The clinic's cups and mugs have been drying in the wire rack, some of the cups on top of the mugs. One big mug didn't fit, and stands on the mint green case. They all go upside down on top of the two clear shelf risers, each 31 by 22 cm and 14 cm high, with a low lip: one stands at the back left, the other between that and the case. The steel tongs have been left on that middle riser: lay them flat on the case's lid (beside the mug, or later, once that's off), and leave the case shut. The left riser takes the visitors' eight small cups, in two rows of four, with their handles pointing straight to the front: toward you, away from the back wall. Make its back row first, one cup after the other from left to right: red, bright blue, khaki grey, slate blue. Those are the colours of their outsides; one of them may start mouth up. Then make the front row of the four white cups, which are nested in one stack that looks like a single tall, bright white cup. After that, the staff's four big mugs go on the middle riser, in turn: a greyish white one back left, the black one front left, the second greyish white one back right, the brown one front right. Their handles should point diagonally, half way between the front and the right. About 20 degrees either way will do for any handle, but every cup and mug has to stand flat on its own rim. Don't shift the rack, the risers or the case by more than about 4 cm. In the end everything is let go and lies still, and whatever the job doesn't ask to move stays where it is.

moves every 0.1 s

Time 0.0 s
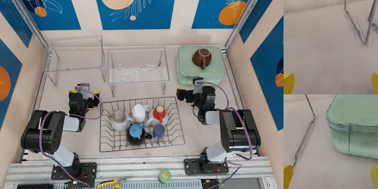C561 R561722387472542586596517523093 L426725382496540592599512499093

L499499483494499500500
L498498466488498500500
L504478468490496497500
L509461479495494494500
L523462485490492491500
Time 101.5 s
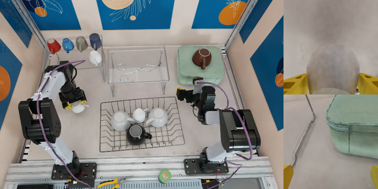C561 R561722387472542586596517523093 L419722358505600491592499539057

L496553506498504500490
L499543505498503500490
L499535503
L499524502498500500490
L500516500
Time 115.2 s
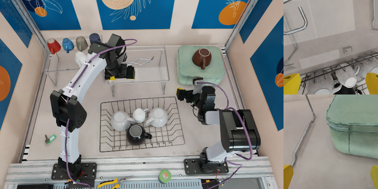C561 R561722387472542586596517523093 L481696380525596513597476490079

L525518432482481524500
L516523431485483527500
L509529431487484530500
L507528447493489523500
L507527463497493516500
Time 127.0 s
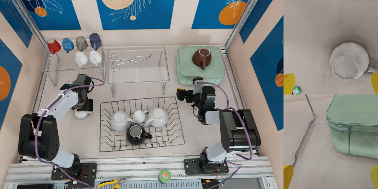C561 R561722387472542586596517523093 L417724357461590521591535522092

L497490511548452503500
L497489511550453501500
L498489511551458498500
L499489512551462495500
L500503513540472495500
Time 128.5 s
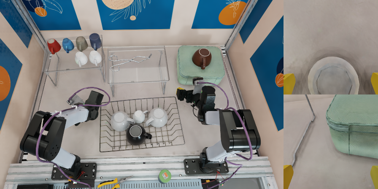C561 R561722387472542586596517523093 L418735358445572542562500579092

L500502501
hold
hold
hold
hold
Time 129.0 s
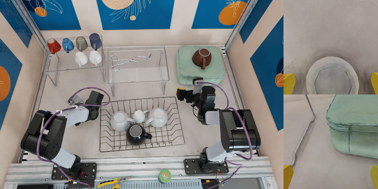C561 R561722387472542586596517523093 L418736359445572542561500579092

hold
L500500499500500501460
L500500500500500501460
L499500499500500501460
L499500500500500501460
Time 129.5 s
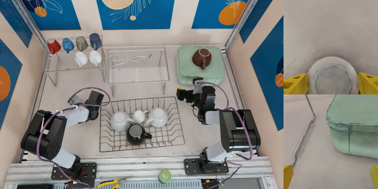C561 R561722387472542586596517523093 L418736359445572542561499580060

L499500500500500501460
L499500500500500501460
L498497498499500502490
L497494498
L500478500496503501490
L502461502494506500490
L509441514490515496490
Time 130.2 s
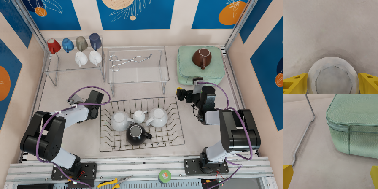C561 R561722387472542586596517523093 L418732358445574540562504578060

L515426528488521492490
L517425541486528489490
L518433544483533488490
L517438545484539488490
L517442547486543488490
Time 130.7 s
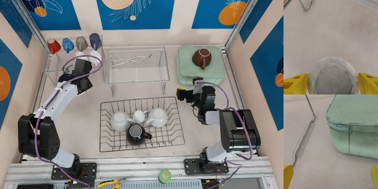C561 R561722387472542586596517523093 L421704379467583545582501558059

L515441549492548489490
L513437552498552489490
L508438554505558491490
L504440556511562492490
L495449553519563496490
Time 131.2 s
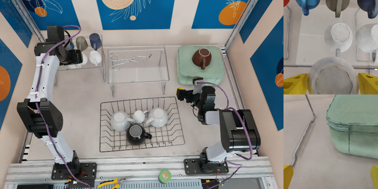C561 R561722387472542586596517523093 L415682405501583556600494507059

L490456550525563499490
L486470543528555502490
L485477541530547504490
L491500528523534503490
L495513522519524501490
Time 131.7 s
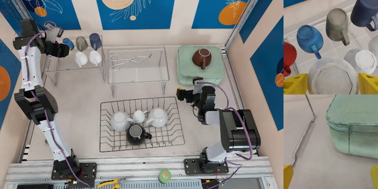C561 R561722387472542586596517523093 L402684419527573563592499461059

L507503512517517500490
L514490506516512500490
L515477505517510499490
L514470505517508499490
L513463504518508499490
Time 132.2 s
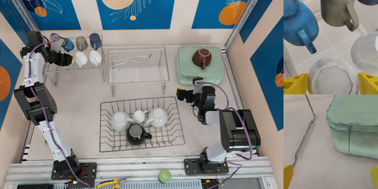C561 R561722387472542586596517523093 L402700419531574560590498456059

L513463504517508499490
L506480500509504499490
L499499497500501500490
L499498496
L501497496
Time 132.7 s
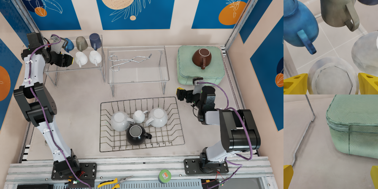C561 R561722387472542586596517523093 L402700419530573562590500456059

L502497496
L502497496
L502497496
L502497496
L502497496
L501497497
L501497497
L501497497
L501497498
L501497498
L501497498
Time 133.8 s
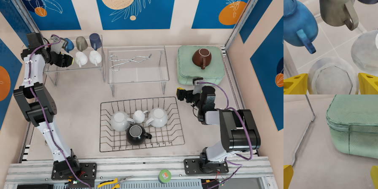C561 R561722387472542586596517523093 L402700419531573561589500455059

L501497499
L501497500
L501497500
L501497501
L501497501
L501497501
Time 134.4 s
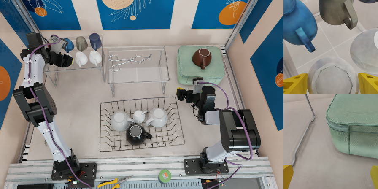C561 R561722387472542586596517523093 L402700418531573561589500455059

L502483507507501500522
L502468512514502500522
L503469510513502499519
L503469509513502500500
L501453503513503500500
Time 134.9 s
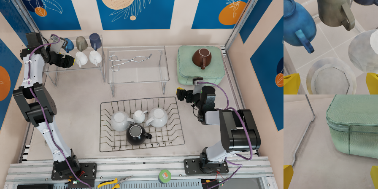C561 R561722387472542586596517523093 L402699418532573561589499454080

L500438497513503501500
L498433491512503501500
L498434487511503501500
L501443482508503500500
L503454480505502499500
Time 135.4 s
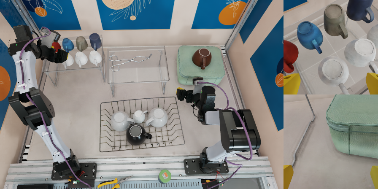C561 R561722387472542586596517523093 L400682414531569565589502455080

L519467484500498496500
L533474488496495494500
L554479490491493492500
L569482491488492491500
L578485488486491491500
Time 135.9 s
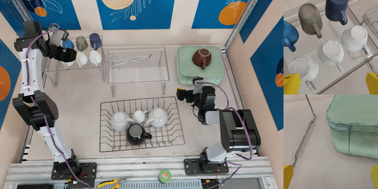C561 R561722387472542586596517523093 L417679408535576555590489458080

L578487484485490492500
L574489479485489494500
L572491475485488496500
L570495470485488498493
L568496467485487500493
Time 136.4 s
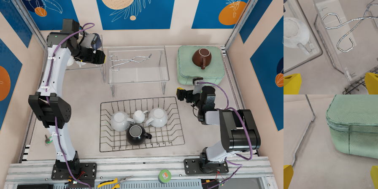C561 R561722387472542586596517523093 L450681398537586535591474468075

L565498463486487502493
L563499461487486503500
L558510455486486506495
L554517451485485509500
L550523448487485512494
